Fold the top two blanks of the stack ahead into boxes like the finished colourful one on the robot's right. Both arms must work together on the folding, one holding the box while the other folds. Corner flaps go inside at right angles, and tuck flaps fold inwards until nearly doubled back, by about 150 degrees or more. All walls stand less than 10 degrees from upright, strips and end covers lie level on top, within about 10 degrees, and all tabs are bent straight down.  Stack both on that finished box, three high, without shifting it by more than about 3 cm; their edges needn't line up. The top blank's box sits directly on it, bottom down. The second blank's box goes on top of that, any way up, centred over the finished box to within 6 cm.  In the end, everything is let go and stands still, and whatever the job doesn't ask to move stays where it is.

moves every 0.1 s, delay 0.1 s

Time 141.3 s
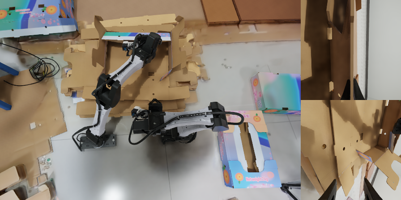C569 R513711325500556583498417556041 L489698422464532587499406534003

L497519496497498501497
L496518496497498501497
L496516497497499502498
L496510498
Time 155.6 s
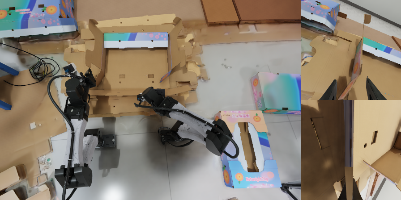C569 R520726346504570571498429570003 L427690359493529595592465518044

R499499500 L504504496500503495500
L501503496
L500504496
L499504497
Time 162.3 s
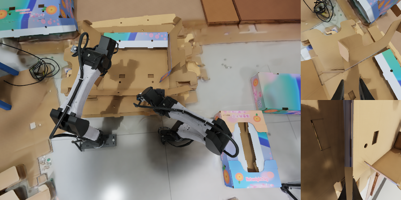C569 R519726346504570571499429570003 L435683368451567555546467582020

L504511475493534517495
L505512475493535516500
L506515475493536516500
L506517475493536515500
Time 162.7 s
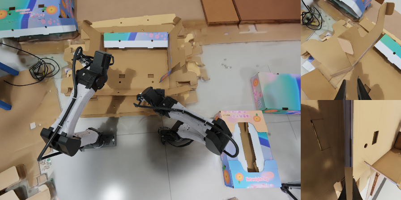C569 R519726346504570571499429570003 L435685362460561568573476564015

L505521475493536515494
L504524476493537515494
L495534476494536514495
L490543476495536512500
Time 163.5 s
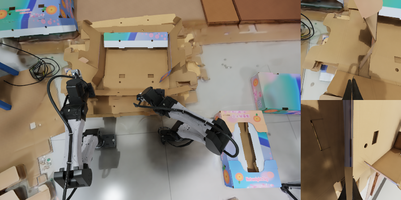C569 R519726346504570571499429570003 L422705346484561577598498522000

L521505501502519500500
L514503500502512499500
L509504499502507499500
L506504498501505499500
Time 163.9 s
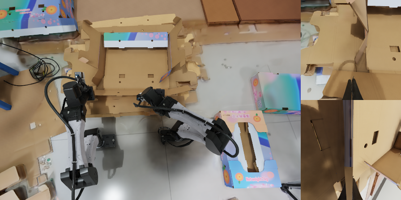C569 R519726346504570571499429570003 L425708346496561579600499506000

L504504498501504499500
L502502499
L502502500
hold
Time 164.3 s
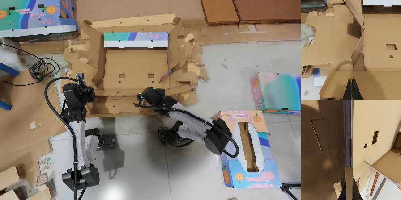C569 R519726346504570571499429570003 L426708345500561580600498502000

hold
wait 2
L498508515
L496516530499499500500
L494526538496499500500
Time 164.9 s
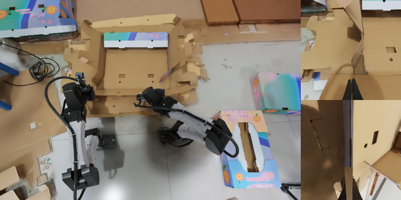C569 R519726347504570571499429570003 L426708349500557582600499501000

L494534539494498500500
L494532538495498500500
L494529538496498500500
L504521514496498499500
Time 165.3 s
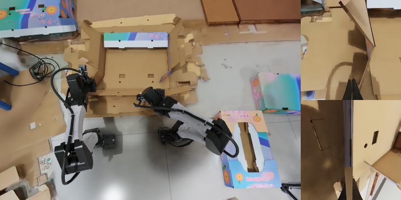C569 R519726347504570571499428570003 L423717364500559581600499501000

L516510492497498499500
L525498483
L529495483501496500500
L529496491500495500500
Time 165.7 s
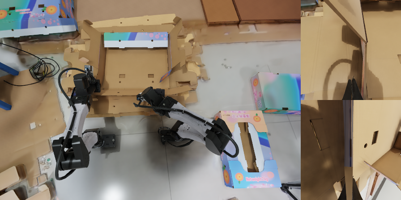C569 R519726347505570572499428570003 L431720363503561579600499497000

L527498496499494500500
L524497505499492500500
L523494513499492500500
L519490524500492500500
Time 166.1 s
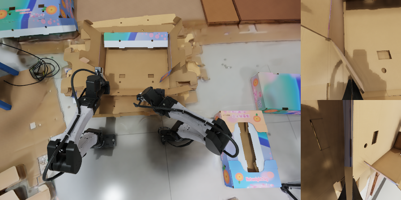C569 R519726347505570572499428570003 L443721361504562578600499496000

L517484532502492499500
L511483538503493499500
L507483541504494499500
L503485530504496500500
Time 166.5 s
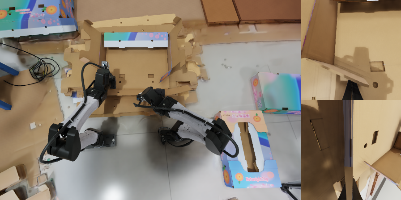C569 R519726347505570572499428570003 L449721370501564577600499499000

L500488517503496500500
L499477493502497500500
L499466477503497500500
L500452466505497499500
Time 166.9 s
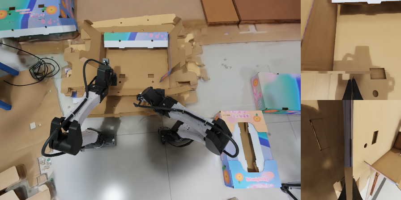C569 R519726347505570572499428570003 L450720371500566575600501500000

L500445464508497498500
L502457483509503507514
L504468502511509515508
L505480512510515523508
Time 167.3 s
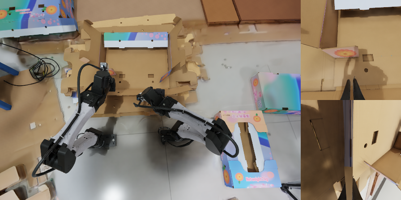C569 R519726347504570572499428570003 L451709360501563578600503496006

L505484513510518528500
L506489511508520531509
L506495510507521533507
L506500509506521534510
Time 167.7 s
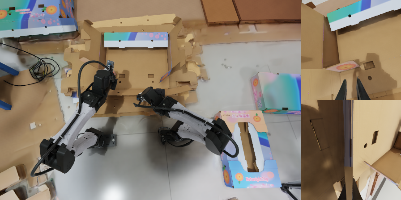C569 R519726347504570572499428570003 L453702364503552585594526480015

L507502509505521535507
L509502509505522534509
L510502509505523534507
L511502510505523533510
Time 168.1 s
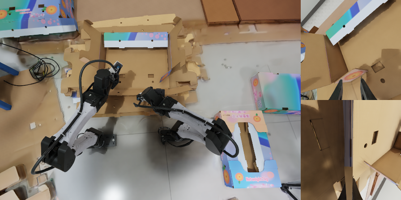C569 R519726347504570572499428570003 L455700367506546589576556466027

L512503511506523533507
L513504512506523533509
L512505513506522533507
L512506518507522533509
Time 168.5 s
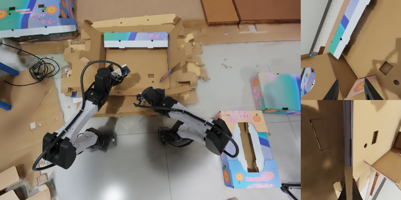C569 R519726347504570572499428570003 L460699371513541590545578457039

L514506522509521532507
L520513536512517528506
L525519548514514523500
L527532557513508517500
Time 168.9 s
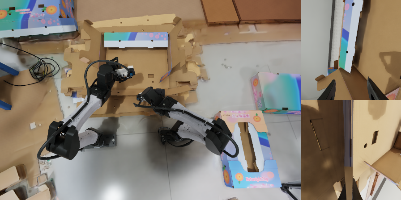C569 R519726347504570571499428570003 L465699381521531593514593466048

L529536562513504511500
L530533565514501507500
L531526568516500505500
L521514546511499503500
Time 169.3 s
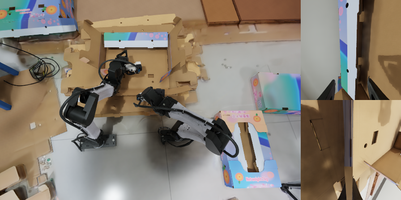C569 R519726347504570571499428570003 L474711403523516596503598483049

L511506523504499503500
L505494509
L504488508503498499500
L504492506502498499500
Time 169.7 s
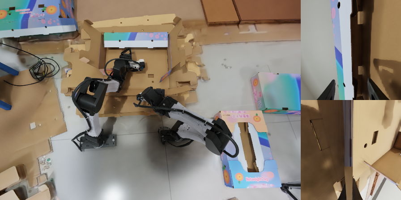C569 R519726347504570571499428570003 L477715410523513596499599487049

L504493506
L503496504
L501501503
L500504502
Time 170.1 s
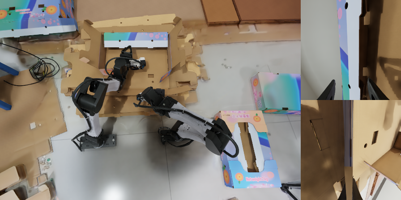C569 R519726347504570571499428570003 L478712411522510597500600490049

L500504501
L501502500
hold
hold
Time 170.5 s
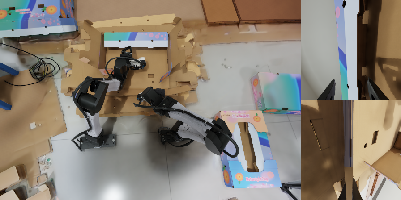C569 R519726347504570571499428570003 L478713411521511597500599489049

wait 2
L502501508
L504501516500501499500
L505501521
L504501521500501499500
L505497520501502498500
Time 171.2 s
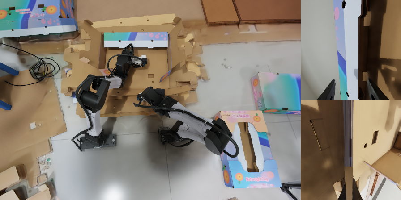C569 R519726347504570571499428570003 L480714416521511597500599489049

L504495520
L501488516500502499488
L497482511500501499488
L494476509501501499483
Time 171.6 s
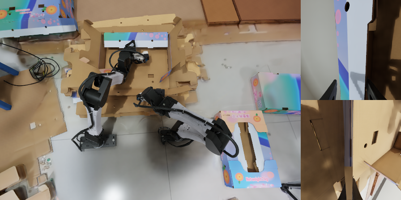C569 R519726347504570571499429570003 L483713422523511597501599488041

L494469508502500499489
L494469506504500498467
L494470503505500498472
L493475501505500498490
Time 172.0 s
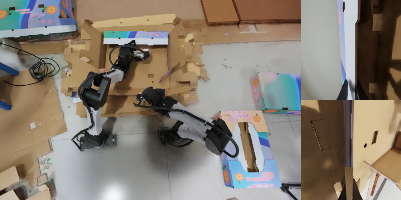C569 R519726346504570571500429570003 L483708425523512597500599488007

L492498498
L493497498
L493497498
L493497498
L494498498
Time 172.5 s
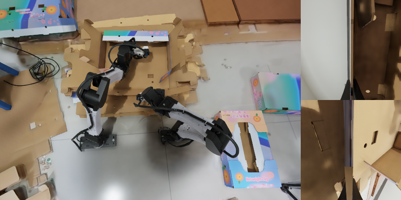C569 R519726346504570571500429570003 L483705425523510597501599490003

L494497493497501500497
L495497490494501500497
L497497491495501500497
L499500495
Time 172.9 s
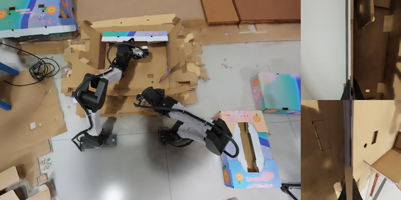C569 R519726346504570571498429570003 L482704423523513596502599486003

L500502498499500501514
L500502498500500501513
L500501498500500501509
L503498498
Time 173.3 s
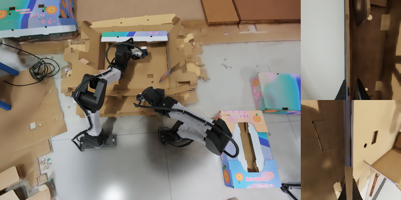C569 R519726346503570571498429570003 L481705423523515596502599484014

L504496499
L504496499
L502495490
L499494483
L496493481
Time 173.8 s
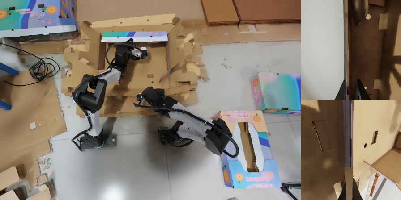C569 R519726346503570571498429570003 L480706421523515596502599484014

L498493488
L499496490
L500499490
L500499489
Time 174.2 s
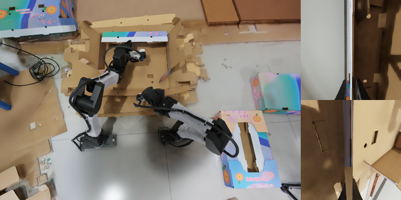C569 R519726346504570571498429570003 L478704417523515596502599485014

L501496490
L501496490
L501496491
L501498491
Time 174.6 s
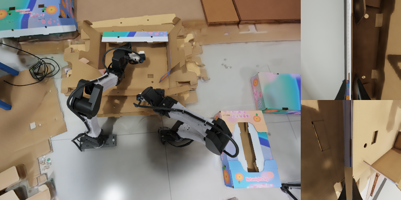C569 R519726346504570571499429570003 L478704414524515596502599484014

L501498494
L501499497
L501499499
hold
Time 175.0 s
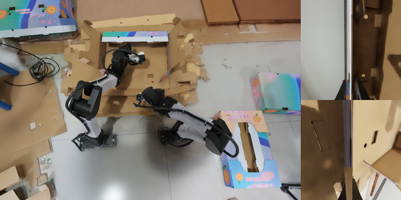C569 R519726346504570571499429570003 L478703412524514596502599485014

hold
hold
hold
hold
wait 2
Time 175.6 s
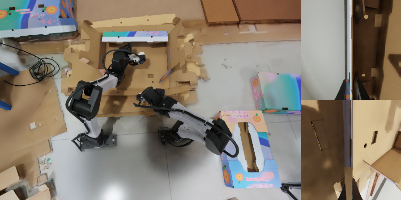C569 R519726347504570571499429570003 L478703412523514596502599485014

hold
L502501510
L504503519
L505503529502500500500
L506509535
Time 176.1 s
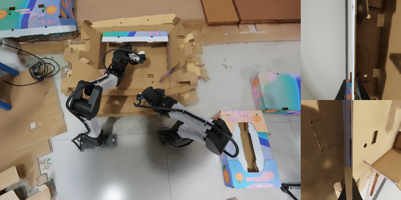C569 R519726347504570571499429570003 L478701414523512597502599487014

L506515536
L505513537500500501500
L501510528500500500485
L499511518499500500485
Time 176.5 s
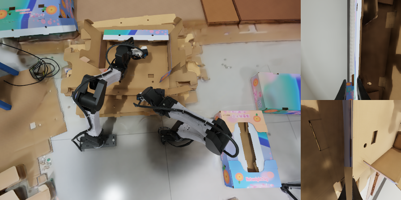C569 R519726347504570572500428570003 L481702422523510597502599489008

L498511512
L498509511
L498509511
L498510511
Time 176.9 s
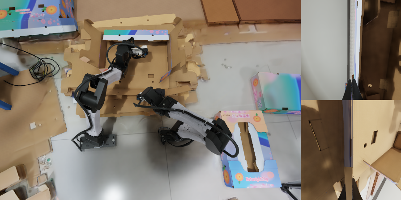C569 R519726347504570572500428570003 L481702424523510597502599490000

L498509508
L499506504
L500505497505501500500
L501506492510500500500
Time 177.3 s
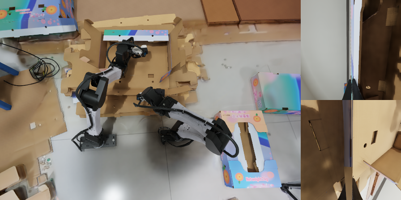C569 R519726347504570572500428570003 L481704426523509597502600490000

L500517487511500502500
L500531483508499504500
L501535482508499504500
L501531482509499504500
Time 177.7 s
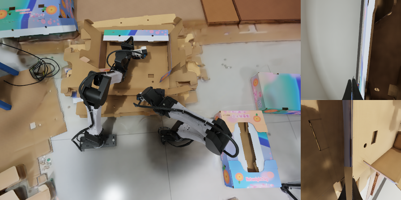C569 R519726347504570572499428570003 L480702424523489597505599510000

L501526487504499504500
L503522492498499504500
L503514493497499503528
L503510493498499502528
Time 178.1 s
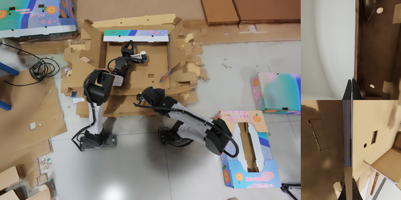C569 R519726347505570572499428570003 L479707422523482596503598518005

L503510493498499502517
L503510493
L502508495
L501504497
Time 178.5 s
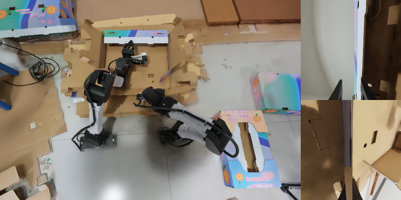C569 R519726347505570572499428570003 L480708421523484596501599516026

L496500490497500500500
L494498482494500500500
L492490475493500499500
L492471473496500496500
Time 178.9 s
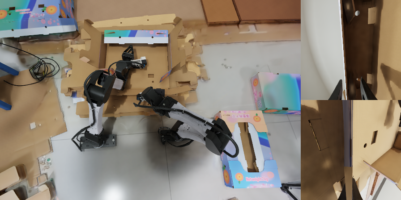C569 R519726347505570572499428570003 L479716417522494597497600507026

L492465475496498485500
L491470478493496476500
L491476480490494469494
L489477480489492465494
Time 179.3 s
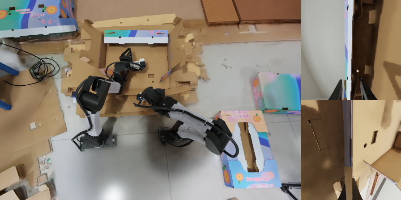C569 R519726347505570572499428570003 L477712409520502598507600496025

L488474480490491463493
L487474480491490462500
L487475481491490461495
L488476480490490461500
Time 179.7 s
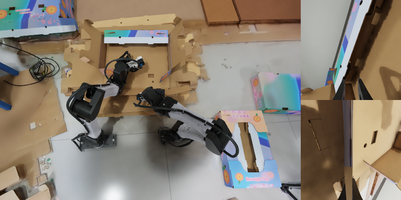C569 R519726347505570572499428570003 L474710402513513598537591483018

L488477480490490461494
L489475480491490460500
L490476480491490460495
L490477479491490461500
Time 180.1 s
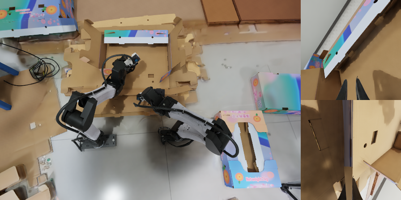C569 R519726347505570572499428570003 L471709395508526596566571475011

L491476478491490461500
L491474478491489460500
L495474487496492469500
L500473497502495478500
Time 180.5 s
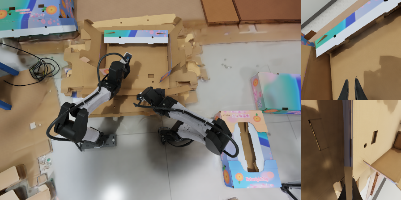C569 R519726347505570572499428570003 L467708387506539592587543476008

L503476501504499487500
L503478502504500491500
L502478502504501493500
L502478502504501494500
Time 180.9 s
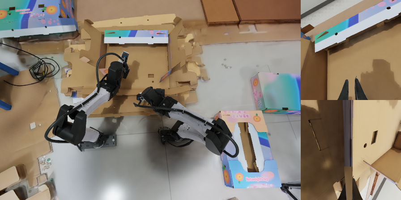C569 R519726347505570572499428570003 L467707386507539592592533478008

L501479502504501496500
L499485502503500497500
L498494501
L498500501
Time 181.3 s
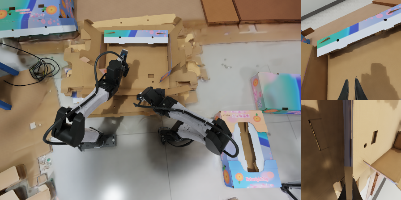C569 R519726347505570572499428570003 L468702387510535593593530479008

hold
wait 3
L494499490495497492500
L488498480490495483500
L479492466488492476491
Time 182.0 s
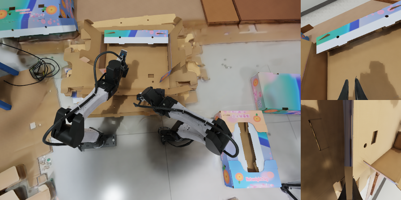C569 R519726347505570572499428570003 L466704384509540591594526479008

L473487458488491473491
L467491450489492480500
L463499445490494487500
L460508442489496494500
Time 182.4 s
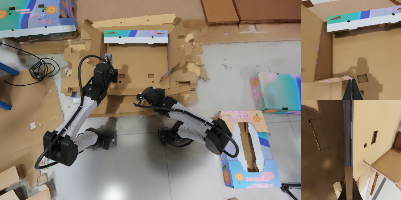C569 R519726347505570572499428570003 L454699369509551586599504487000

L459516441487498497500
L460517442487499499500
L462517443488501500500
L465518460489505498500
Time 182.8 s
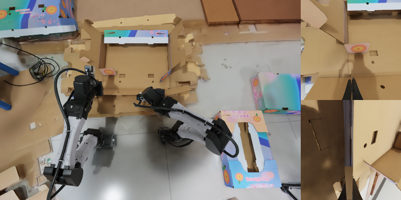C569 R519726347505570572499428570003 L437699347503561579600498498000

L468518478490510494500
L477522486491514493500
L486524487494517493500
L498529484500517496500
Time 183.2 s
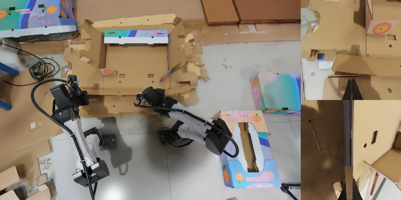C569 R519726347504570572499428570003 L421706335503572569599491506000

L505535482503516498500
L510546494502514498500
L509547510502511499500
L507545524500508499500
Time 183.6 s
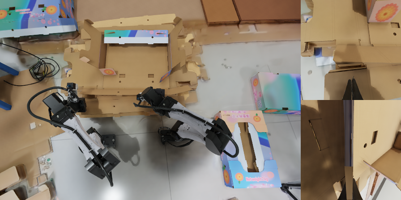C569 R519726347504570572499428570003 L418715332509571570599490497000

L508547527497505496500
L507529528493501494500
L505511526491499493500
L509489528493498496500
